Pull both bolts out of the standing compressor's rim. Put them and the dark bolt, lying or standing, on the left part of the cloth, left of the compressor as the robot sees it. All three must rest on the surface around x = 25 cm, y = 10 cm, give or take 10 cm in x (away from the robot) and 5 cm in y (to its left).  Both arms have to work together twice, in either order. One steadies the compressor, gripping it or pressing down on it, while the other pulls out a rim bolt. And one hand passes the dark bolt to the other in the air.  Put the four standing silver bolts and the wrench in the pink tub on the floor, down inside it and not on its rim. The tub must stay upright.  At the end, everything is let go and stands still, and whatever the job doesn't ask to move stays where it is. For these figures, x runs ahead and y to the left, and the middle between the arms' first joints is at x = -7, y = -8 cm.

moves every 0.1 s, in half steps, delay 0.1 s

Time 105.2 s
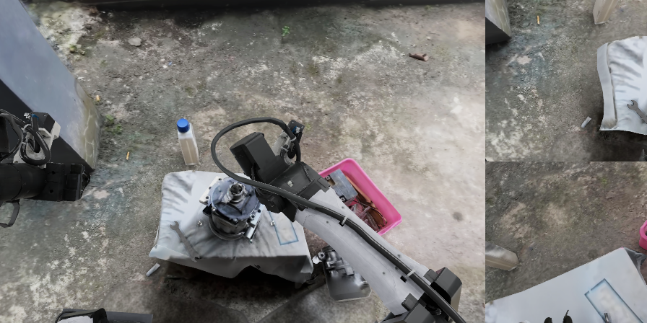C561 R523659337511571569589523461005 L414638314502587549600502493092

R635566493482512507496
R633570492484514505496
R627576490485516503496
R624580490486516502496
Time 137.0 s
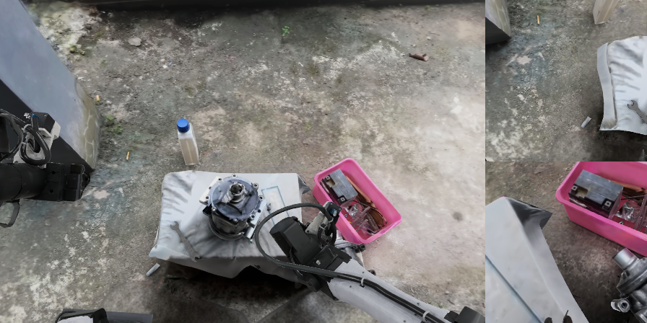C561 R553698310529570565584513448005 L414638314502587549600502493092

R621568546471512505496
R615572554473512509496
R608572566476512514496
R599564584484510521496
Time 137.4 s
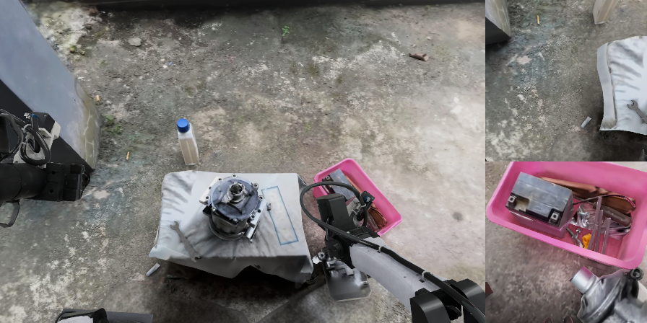C561 R579710318538579547574504433005 L414638314502587549600502493092

R587564603493510525496
R580570605496510528496
R570586605499508527496
R566594601502508527496
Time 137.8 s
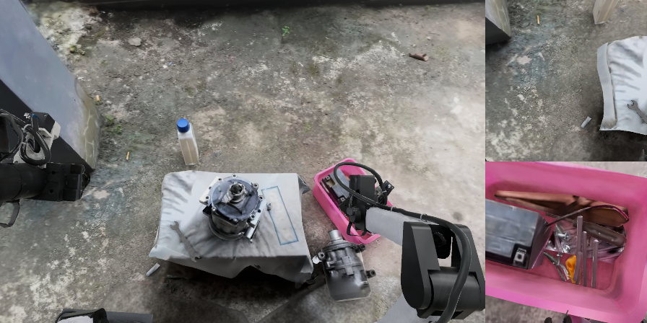C561 R597725331536586535564505423005 L414638314502587549600502493092

R547596582504504524496
R534594567507502521496
R513576545508498516496
R501560534506496512496
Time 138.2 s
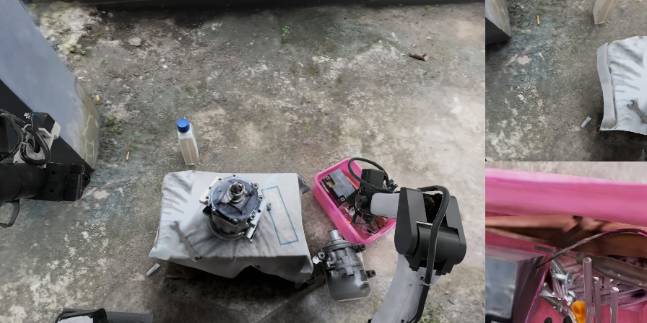C561 R607744341530590532558509419005 L414638314502587549600502493092

R495542526507496508496
R495530526508496506496
R494514524506496505496
R496500522506496505496
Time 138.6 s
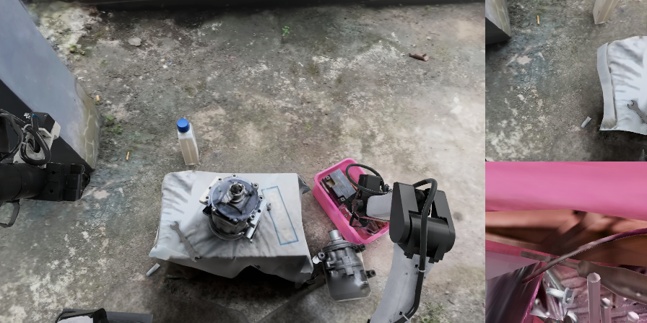C561 R608753342529590533558511419005 L414638314502587549600502493092

R489502511502496507496
R484504505501494506496
R484502505501496506514
R485502506501496506514
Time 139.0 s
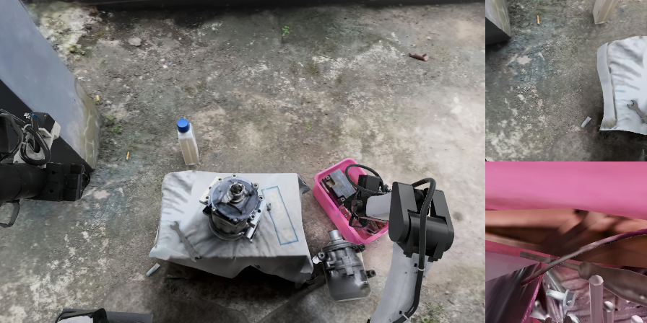C561 R608754342528590533558511419006 L414638314502587549600502493092

R486500505501496506511
R488500506501496506500
R488500506501496506500
R488500506501496506500
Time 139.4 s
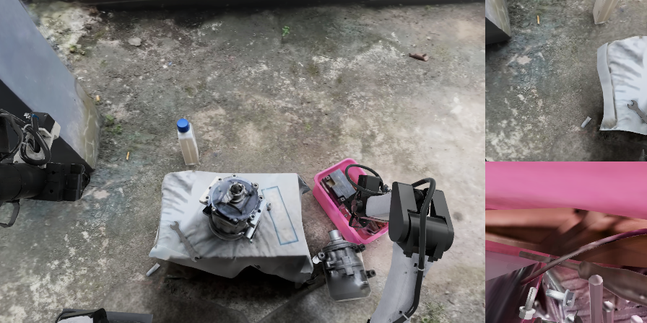C561 R608754342528590533558511419018 L414638314502587549600502493092

R488500506501496506500
R486500505501496506500
R489500504501496506500
R492500504
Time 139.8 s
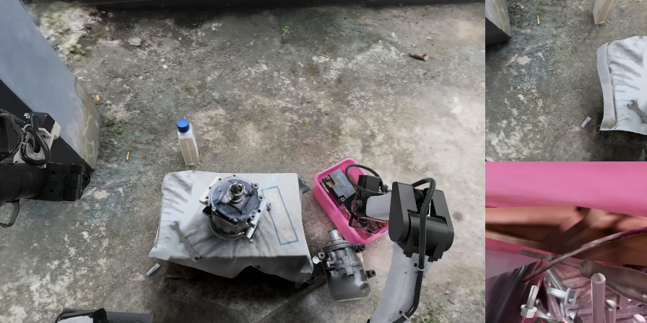C561 R607755342527591533559512420018 L414638314502587549600502493092

R494500505
R495500504
R495498504
R495498504
R495498504
R495498504
R496498505
R496498505
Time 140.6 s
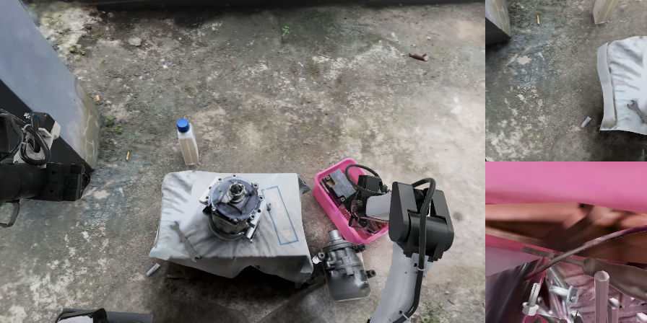C561 R607755342526591533559512420018 L414638314502587549600502493092

R499498504
R499498504
R499498504
R501460516506500499500
R502422527511500499500
R494382531512496497500
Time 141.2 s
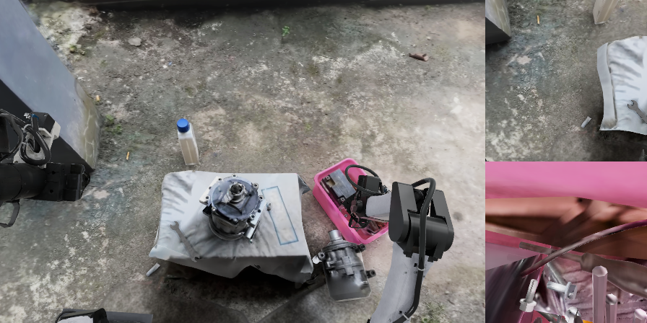C561 R606755341525592531559511420018 L414638314502587549600502493092

R485348536516494495500
R454334517513484493500
R428340495509474492500
R406356471504466488500
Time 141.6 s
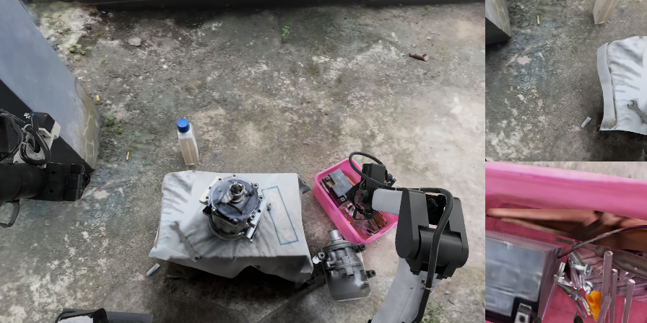C561 R603738343524591534562512422018 L414638314502587549600502493092

R399366460503462487500
R395378449501458486500
R394384444501458486500
R392384447504458485500
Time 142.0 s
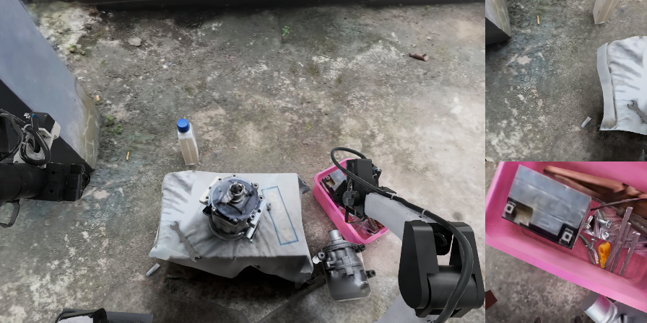C561 R583716334519591536579507440018 L414638314502587549600502493092

R388382451507458488500
R387384453508458493500
R386386455507460498500
R382380467509464502513
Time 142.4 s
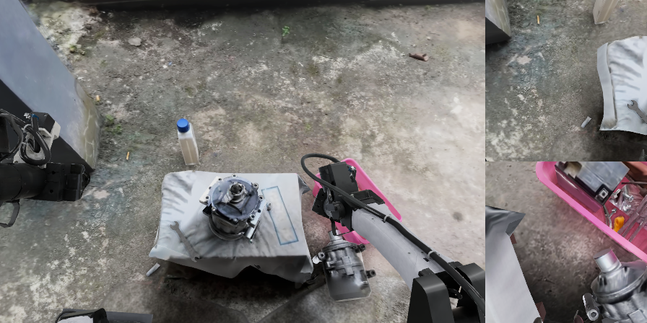C561 R563701323514592535593501462018 L414638314502587549600502493092

R375376472512466504513
R369390470509468505507
R369406464504470505500
R367414460506472505500
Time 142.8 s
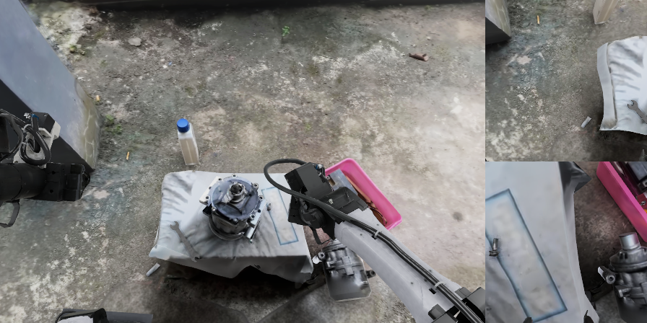C561 R542686314506594534599499487030 L414638314502587549600502493092

R362424459506474505500
R356442457506474502500
R352452459507474501500
R350472465506472499500
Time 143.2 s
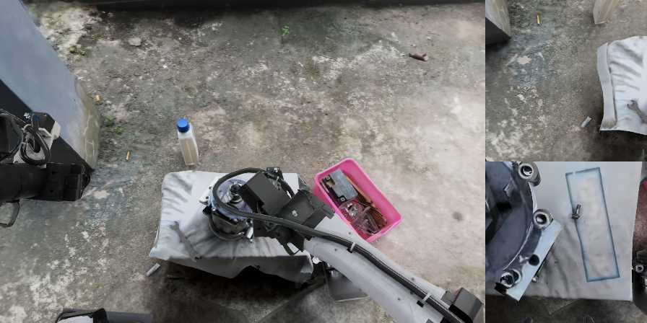C561 R521677306499594534600499506031 L414638314502587549600502493092

R348486471504468498500
R351512483498466496500
R351530490494462495500
R359556502488458496500
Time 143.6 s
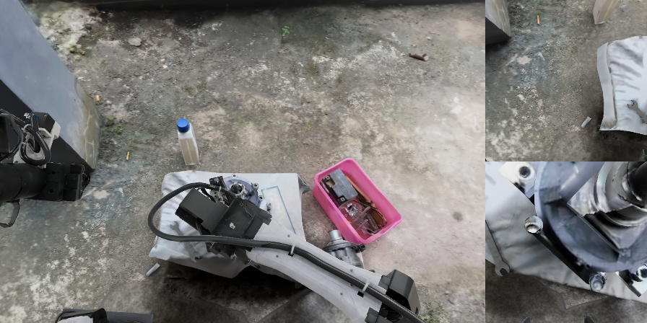C561 R491677299495595531596496528031 L414638314502587549600502493092

R364572506484454498500
R390580508481456498500
R409582510483458499500
R435564508486468502500
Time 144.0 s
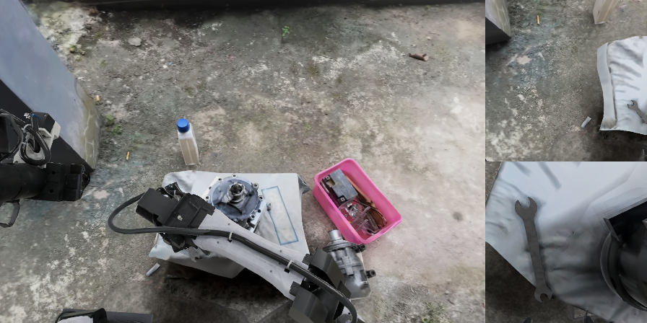C561 R471692301493598521588496548031 L414638314502587549600502493092

R454548507489474504500
R474540500493484502500
R485542496494488501500
R491528498497494500500
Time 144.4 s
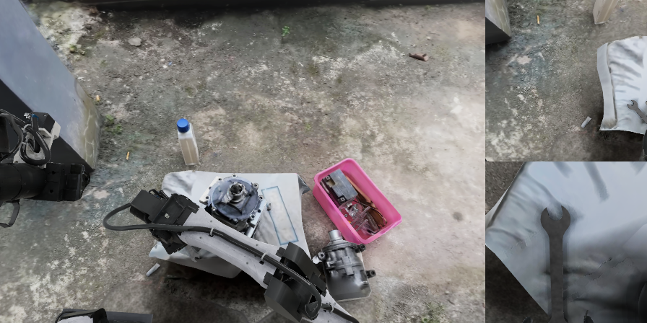C561 R465702301492599514581499559031 L414638314502587549600502493092

R501522496
R504518495
R502514497
R502514497
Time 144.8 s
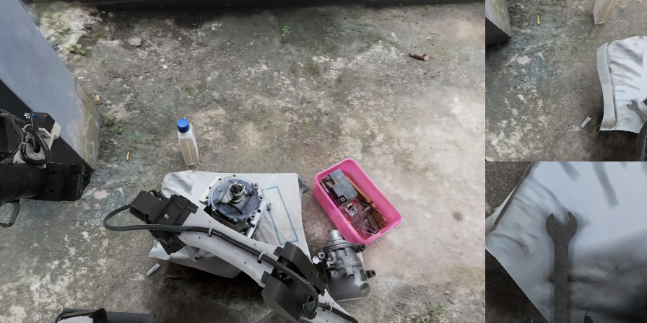C561 R464704301491599514580499560031 L414638314502587549600502493092

R501512498
R502512497
R502512497
R502512497
R502512497
R501512498
R501510498
R500508500
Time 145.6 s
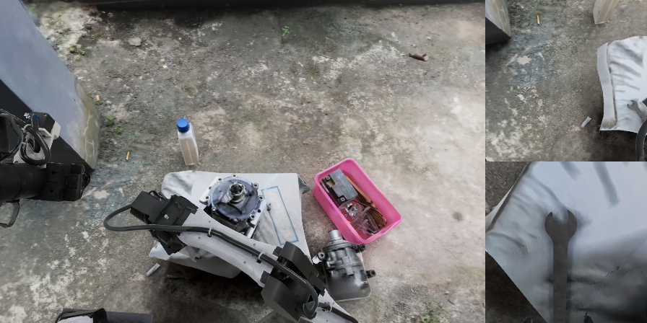C561 R464704301492599513580499561031 L414638314502587549600502493092

R500506500
R500506500
R500506500
R500506500
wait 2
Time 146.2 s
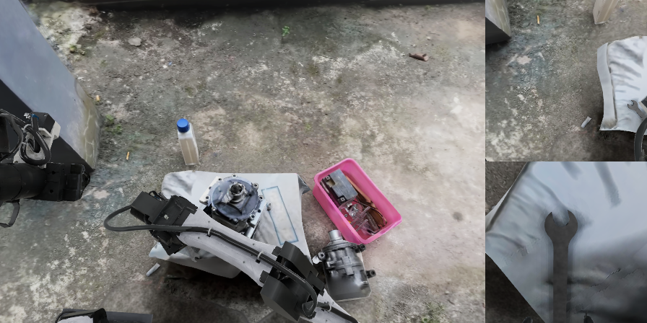C561 R464705301492599513580499561031 L414638314502587549600502493092

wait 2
R499512502
R498524503500502500500
R500534503
R502540504
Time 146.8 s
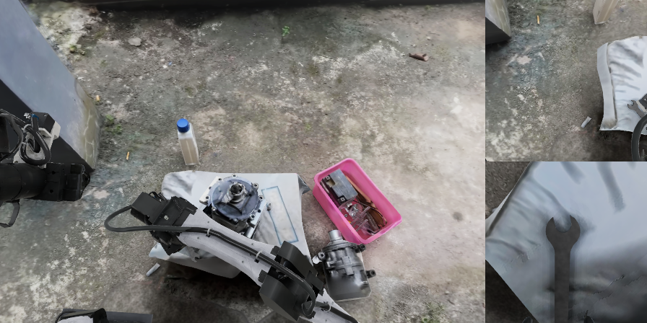C561 R463707302491599513580499561031 L414638314502587549600502493092

R505532504
R504524505
R503514502
R500508503
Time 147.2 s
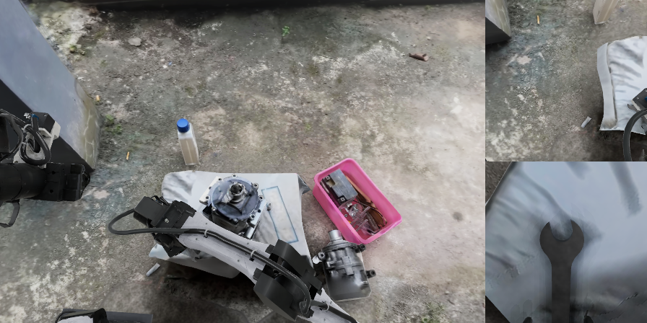C561 R463713302492599513580499561031 L414638314502587549600502493092

R502504501
hold
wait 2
R502504501
R502508501
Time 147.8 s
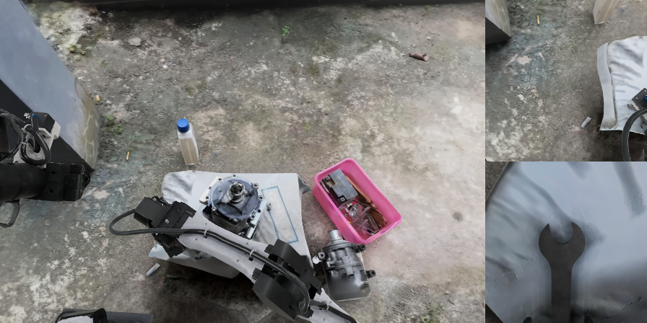C561 R463714302492599513580499561031 L414638314502587549600502493092

R502506501500502500469
R502504501500502500469
R508504503500502497489
R508504503500502497489
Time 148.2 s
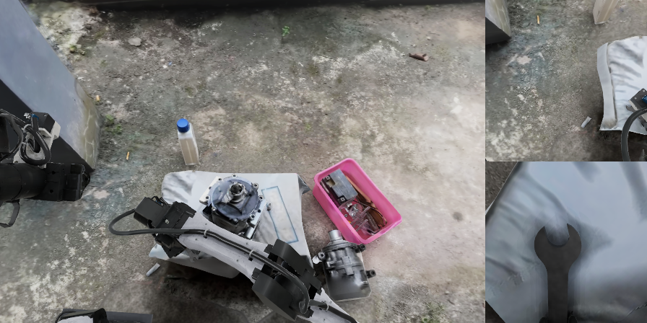C561 R462714301490599512579500561011 L414638314502587549600502493092

R508504503500502497489
R508500503
R508496503
R506496502
R506496502
R505496504
R505496504
R505496504
R505496504
R505496504
R505496504
R505496504
R505496504
R505496504
R505496504
R505496504
R505496504
R502496504
R502496504
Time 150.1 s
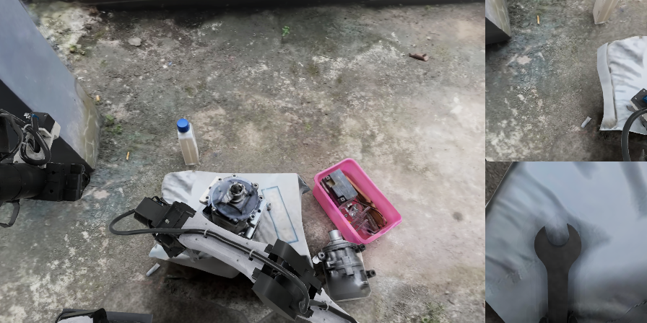C561 R463714301491599512580500561012 L414638314502587549600502493092

R501496506
R499496504
R499496504
R499496504
R498496506
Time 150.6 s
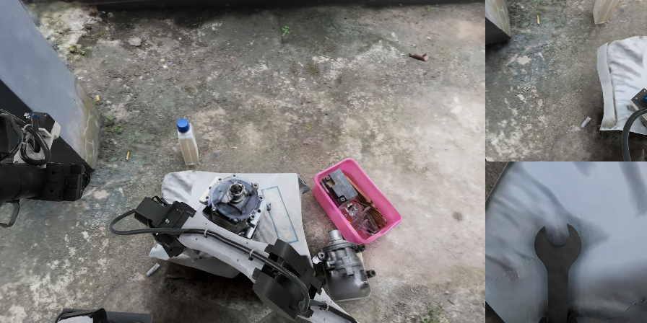C561 R463714301491599512580500561012 L414638314502587549600502493092

R489442507507500511490
R481390511512500517490
R496364499512500514490
R502340491516498515490
R528318484523496516490
R547306478531496516490
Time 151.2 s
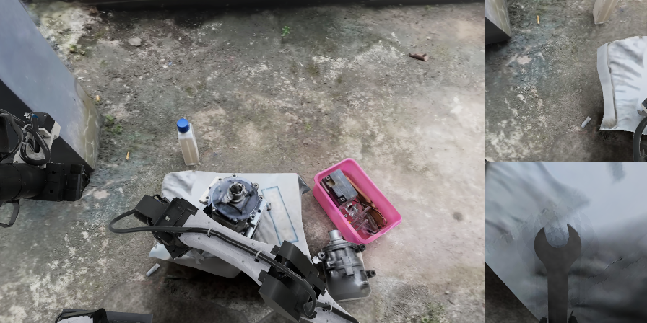C561 R468705299496599510580497561012 L414638314502587549600502493092

R582316472533496513490
R602340470535496507490
R625374483536502503490
R638396501537506501490
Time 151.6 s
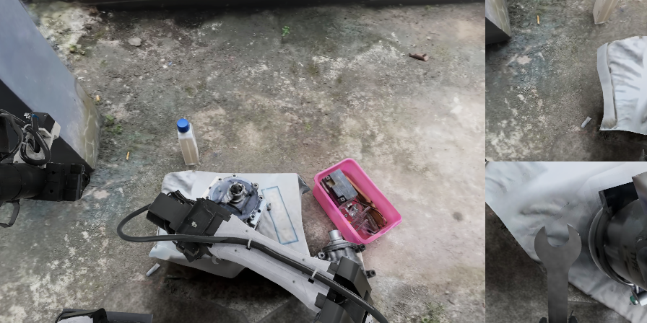C561 R482682295493597522580492560012 L414638314502587549600502493092

R651420514538514499490
R657436526538518499490
R660456535540526498490
R658470541540530498490
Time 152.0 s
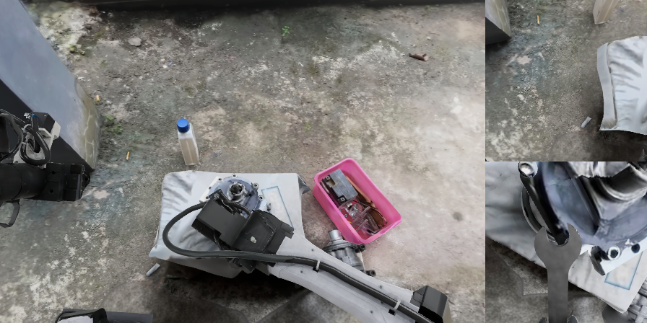C561 R507674295498593536584482551012 L414638314502587549600502493092

R658486547536534495490
R658496551534538496490
R656504553531538496490
R653510550528538494490
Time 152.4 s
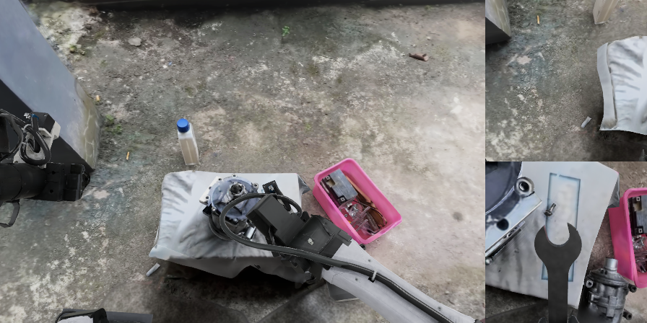C561 R533676303509587548592474529012 L414638314502587549600502493092

R650514551522534494490
R648518551518530493490
R646530550509524495490
R640542548501518496490
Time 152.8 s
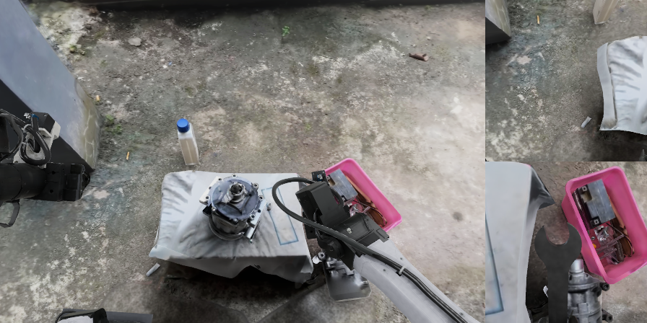C561 R559683313523583552596471504012 L414638314502587549600502493092

R633542547500510500490
R627546548500504503490
R625548544502502507490
R621548543503502510490
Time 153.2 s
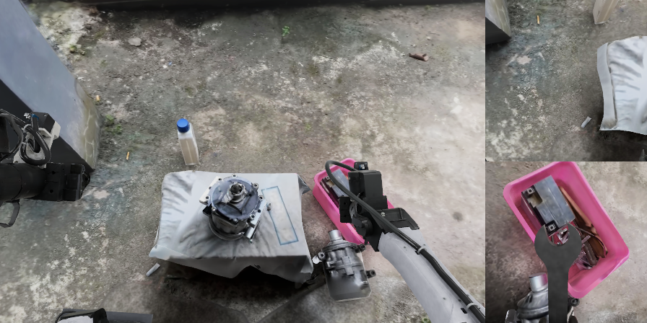C561 R585691323530582549595472488012 L414638314502587549600502493092

R613554550508506516490
R607556561512512520490
R580572567516522528490
R558580575520534533490
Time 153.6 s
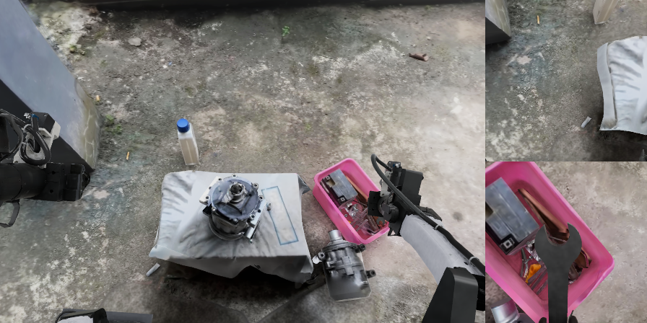C561 R607704329530584546595480475012 L414638314502587549600502493092

R513588581522542540490
R486594580521550542490
R466602573521556542490
R459606567519562540490
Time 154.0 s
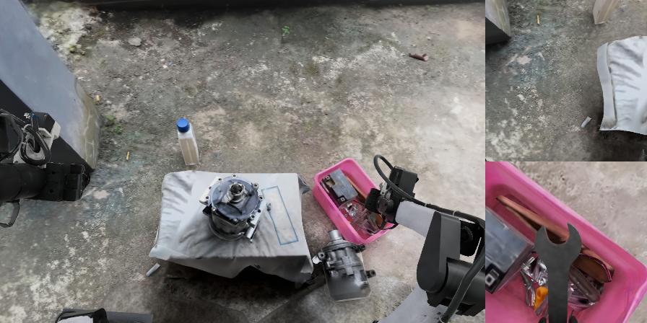C561 R612726337525587542589497454012 L414638314502587549600502493092

R460598552517554533490
R468588544516546525490
R482560539516530515490
R492540537515520507490
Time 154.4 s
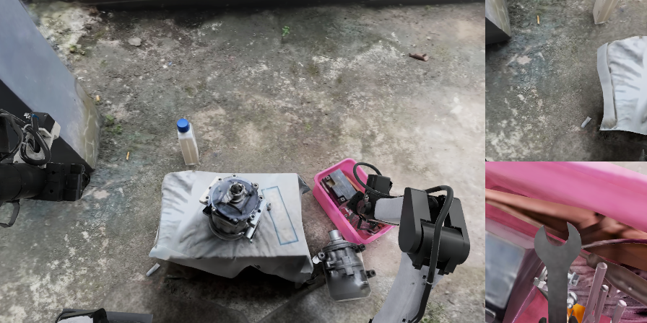C561 R606748340521590538574511434012 L414638314502587549600502493092

R494522534513510503490
R494518531510504500490
R494502531510502500490
R494492531511500499490
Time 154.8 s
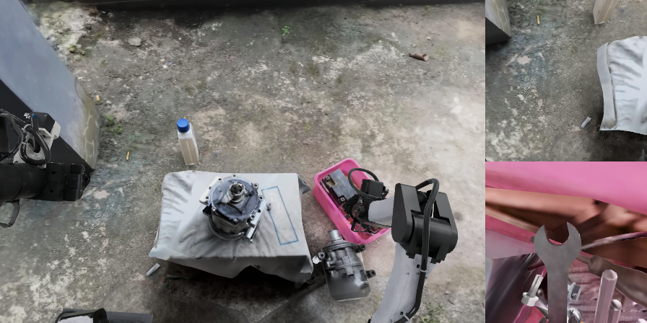C561 R606755341521590538569514429012 L414638314502587549600502493092

R493494515506500499490
R494500501503502500490
R494500501502500501514
R494500501502500501514
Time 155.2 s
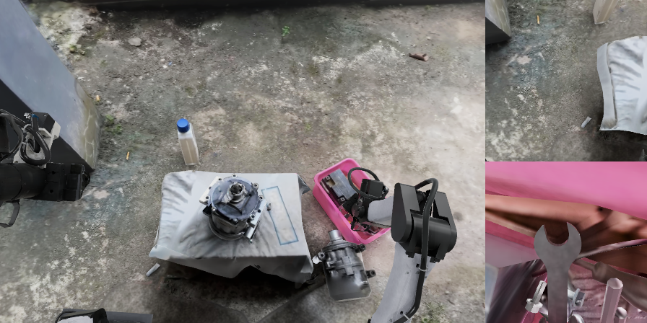C561 R606755342521589540569515429012 L414638314502587549600502493092

R494500501502500501511
R491502498
R490502500
R488502499
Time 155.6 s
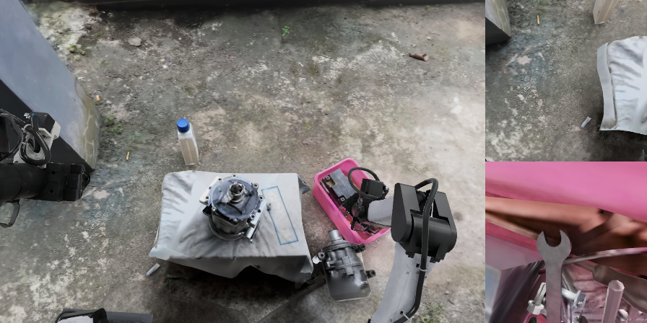C561 R606755343521589540569515429024 L414638314502587549600502493092

R490502500
R491502498
R491502498
R490502500
R488502499
R488502499
R491502498
R491502498
R491502498
R488502499
R488502499
R491502498
R494502498
R494502498
R494502498
R494502498
R494502498
R494502498
R494502498
R494502498
R494502498
R493464509504498498500
R493428522510498497500
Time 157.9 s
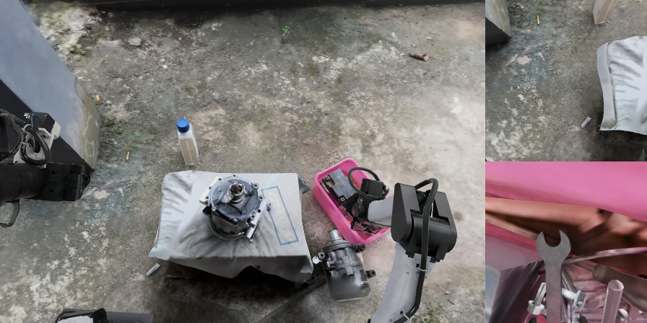C561 R606755343521589540568516429024 L414638314502587549600502493092

R491390518510496497500
R495354526515494497500
R480326520522486497500
R462318503525476497500
